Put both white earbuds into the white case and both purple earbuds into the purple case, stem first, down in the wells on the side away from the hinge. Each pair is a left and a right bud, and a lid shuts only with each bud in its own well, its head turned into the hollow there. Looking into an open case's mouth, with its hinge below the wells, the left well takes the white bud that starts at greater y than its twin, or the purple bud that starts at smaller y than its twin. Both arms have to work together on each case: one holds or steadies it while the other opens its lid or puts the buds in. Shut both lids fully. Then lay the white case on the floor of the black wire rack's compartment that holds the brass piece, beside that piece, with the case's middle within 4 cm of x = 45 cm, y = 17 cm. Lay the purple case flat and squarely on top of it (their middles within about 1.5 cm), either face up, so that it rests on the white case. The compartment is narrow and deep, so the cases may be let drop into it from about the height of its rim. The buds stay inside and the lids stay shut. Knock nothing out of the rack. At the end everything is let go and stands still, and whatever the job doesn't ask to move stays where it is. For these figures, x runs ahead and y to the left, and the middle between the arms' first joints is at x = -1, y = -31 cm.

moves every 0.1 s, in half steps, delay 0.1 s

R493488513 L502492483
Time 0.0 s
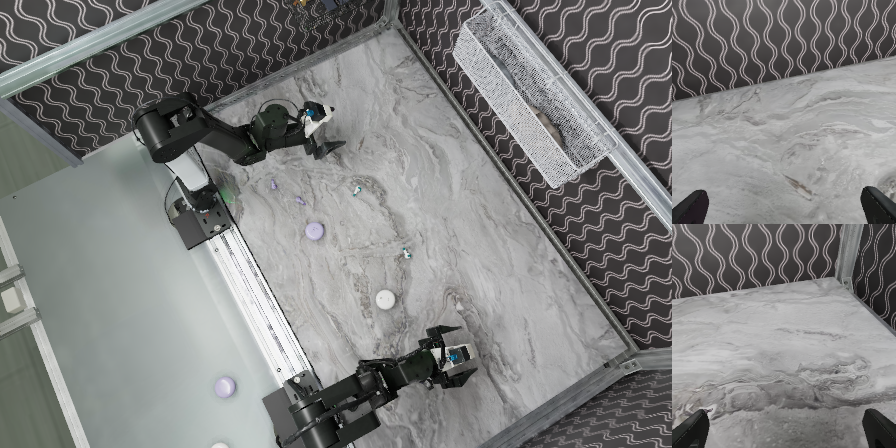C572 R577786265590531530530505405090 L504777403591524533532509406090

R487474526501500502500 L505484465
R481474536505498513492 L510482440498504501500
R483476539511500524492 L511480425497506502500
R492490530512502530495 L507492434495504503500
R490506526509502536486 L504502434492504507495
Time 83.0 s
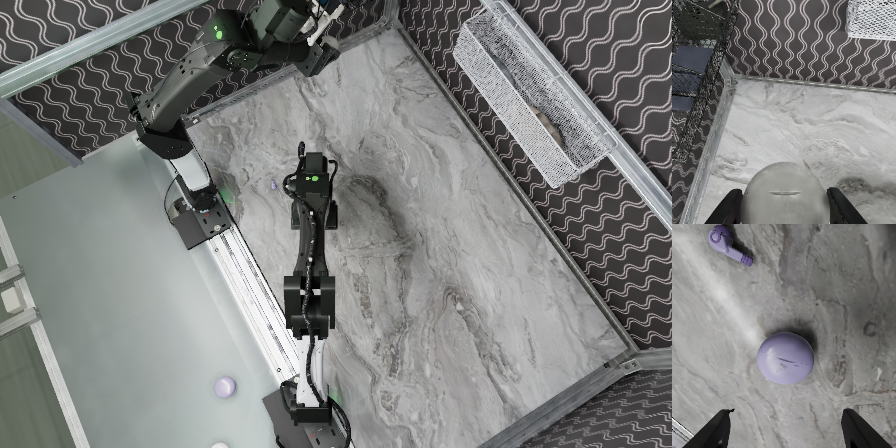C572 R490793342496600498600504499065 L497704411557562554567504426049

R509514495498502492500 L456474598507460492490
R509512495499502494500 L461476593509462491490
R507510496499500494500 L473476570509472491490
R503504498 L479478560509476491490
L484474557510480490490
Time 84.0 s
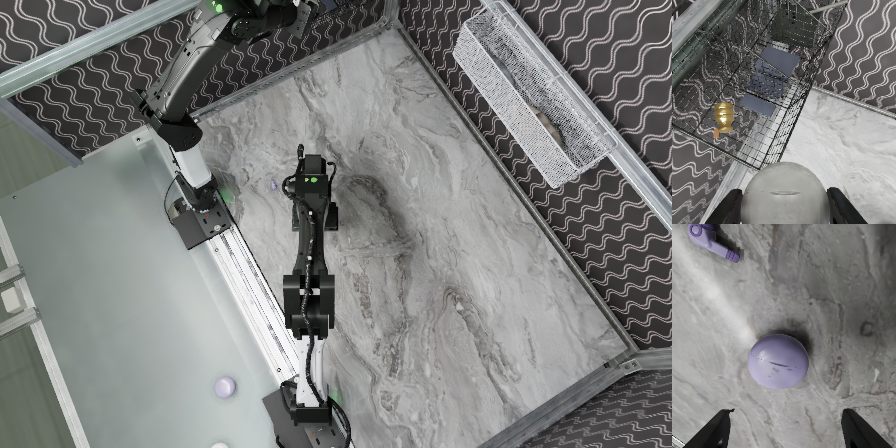C572 R490795341500600497600500499065 L488704433543561567583503444049

L496470534510492490490
L496472534509494491490
L496474534509494492490
L496474530509496492490
L497474523510496494490
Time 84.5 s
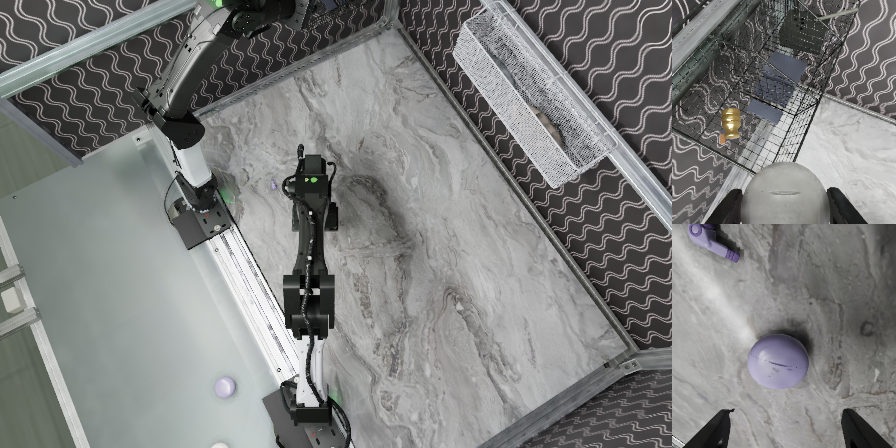C572 R490795341500600497600500499065 L487704437543561567584501445049

L499474519510496494490
L501474518510496494490
L501474518509494492490
L501474518509494492490
L499476514510494494490
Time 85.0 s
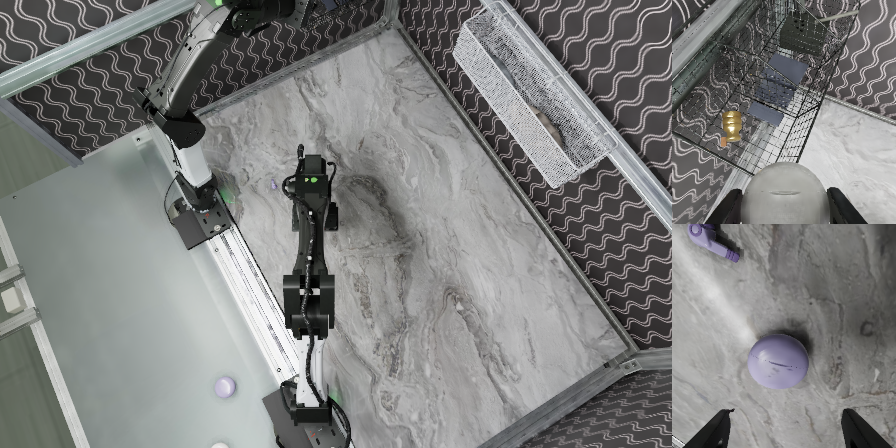C572 R490795341500600497600500499065 L488703438544559568584501445049

L497484511507494496490
L495490507503496498490
L496496505
L497498502
hold
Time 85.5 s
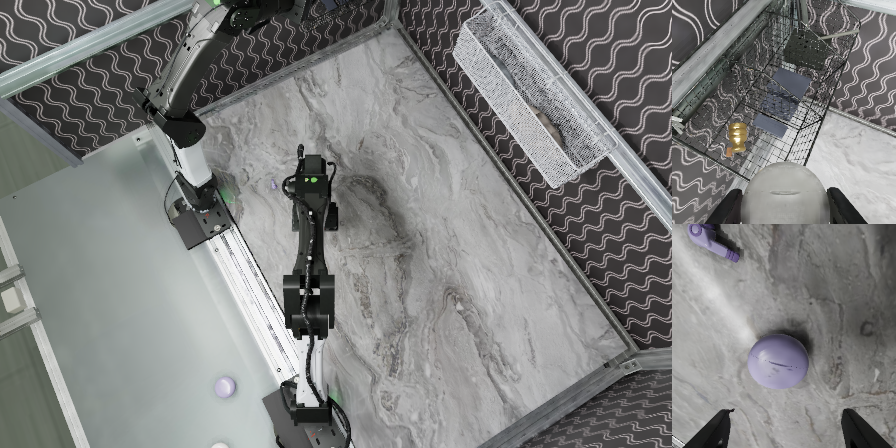C572 R490795341500600497600500499065 L487700439544556570585501447049

hold
L499504498
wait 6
R497510504 L504506519
R494524506 L510508538
R493536508 L515510560502492499490
R492542511 L521514562503490498490
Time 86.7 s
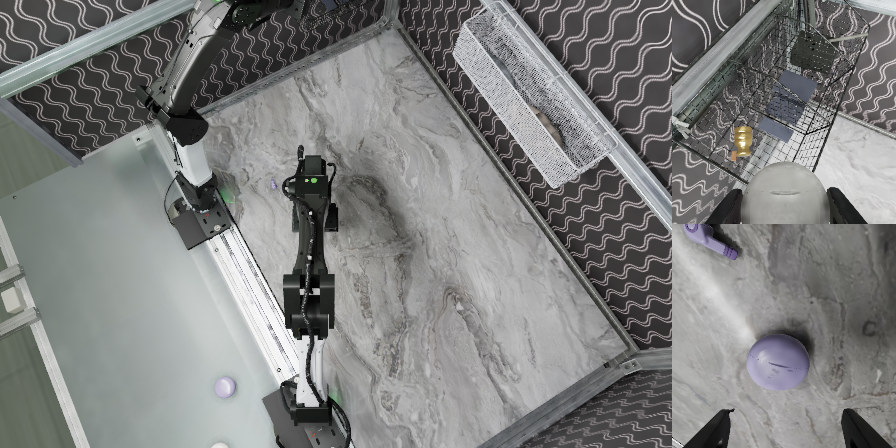C572 R490797341500600496600500499065 L487702445541557571586501450049

R491542512 L518508549505490497490
R491544512 L513498543508490493490
R492544511 L508492539509490492490
R491542509500498500500 L506490536509492492490
R493544508 L506498531506494494490
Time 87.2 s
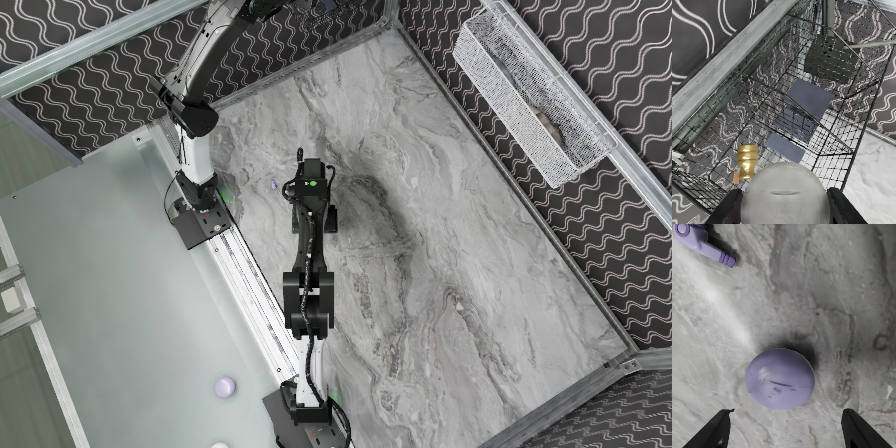C572 R490801342500600498600500499065 L490704452538555574589502454049

R494544506 L508506527503494496490
R494538506 L507510521
R495540503 L508512518
R494544501 L505510518
R493548499494500501500 L504512519
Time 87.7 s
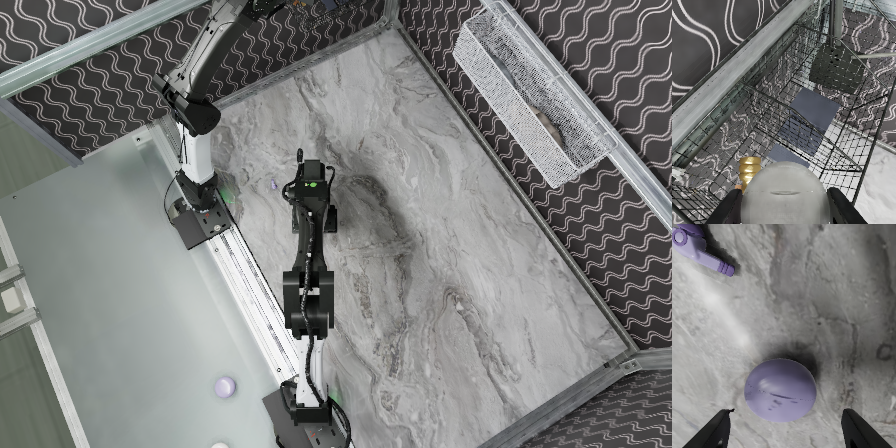C572 R490802342500600500600500500065 L491705456537554575590501455049

R494546501494500501500 L505514518
R494542501 L504508511
R496540500493498499500 L506502506
R495538498493498499495 L506504506
R495536498493498499495 L505504504
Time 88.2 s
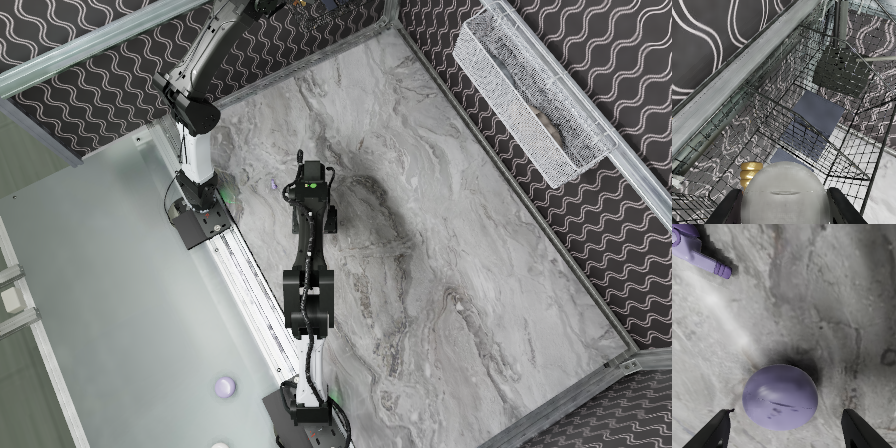C572 R490803342500600500600500500063 L491707457536554576590501456049

R495536498494500501491 L505506504
R496530500496500500491 L504506503
R497516502498500501491 L502504503
R497504504500500500491 L500500500
R499498503500500500491
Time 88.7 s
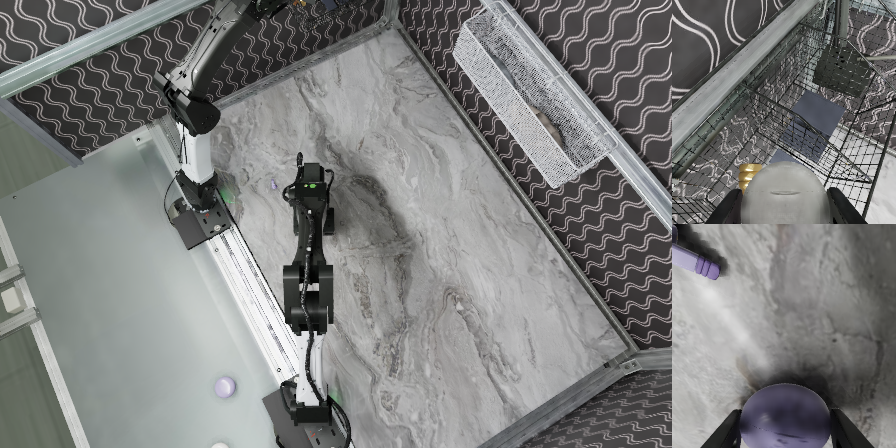C572 R489808342500600497600500500049 L491707458536554576590501456049

R498498501500500500491
R498498501500500500495
R498498501500500500495
R498498501500500500495 L500498500500500500514
R498498501500500500506 L500498500500500500514
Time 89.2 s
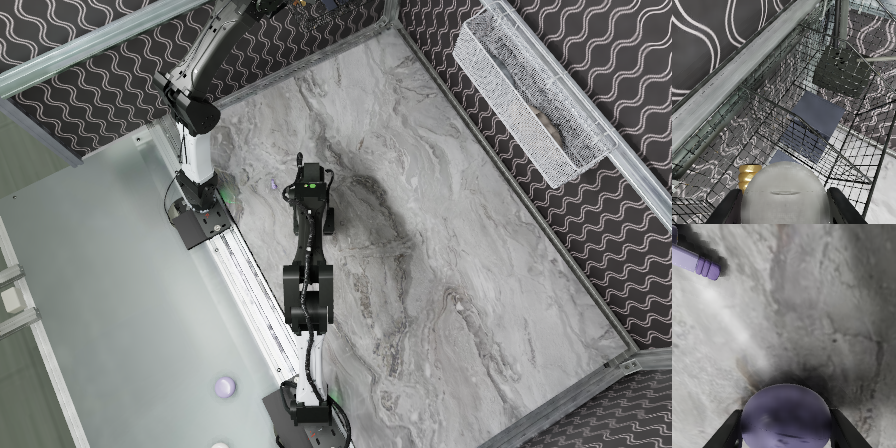C572 R489808342500600497600500500049 L491707458536554576590501456049

L500498500500500500513
hold
hold
hold
hold
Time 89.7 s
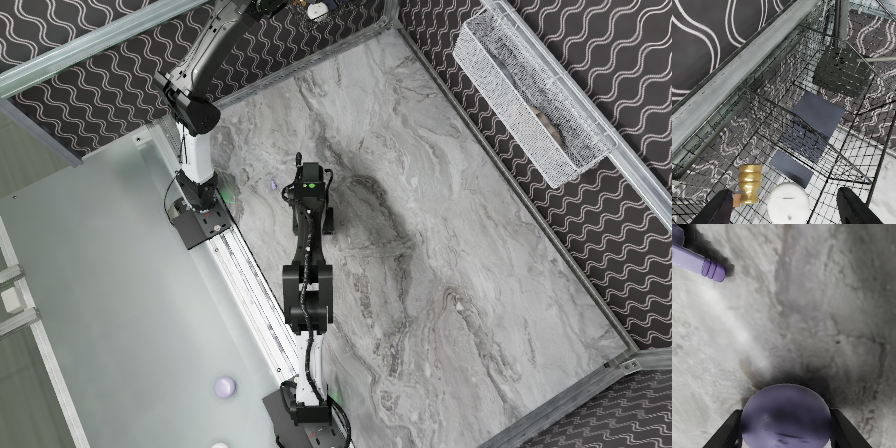C572 R489808342500600497600500500049 L491707458536554576590501456062

hold
hold
hold
hold
L499504498
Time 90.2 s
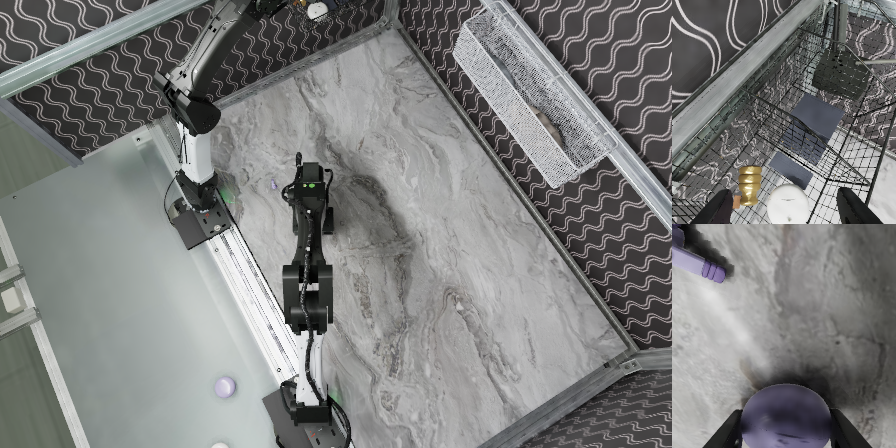C572 R489808342500600497600500500049 L492707458537553576590501456062

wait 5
R503484501500502500500
R503470501500504500500
R502468499500520500500
R500474496500534500500
R501480490498546501500
R501478493500552500500
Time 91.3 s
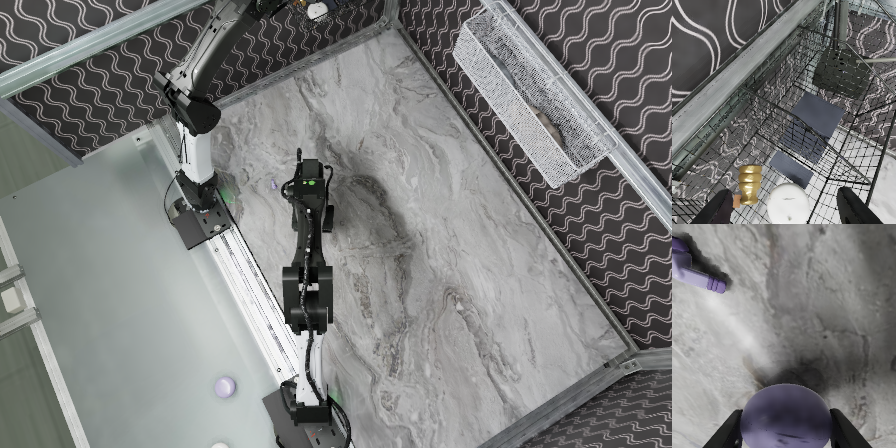C572 R489805343500600497599500488049 L491707458536554576590501456062

R503476496500556500500
R500474500502558499500
R502480499503558501500
R501490497502558499500
R502496495500558500500
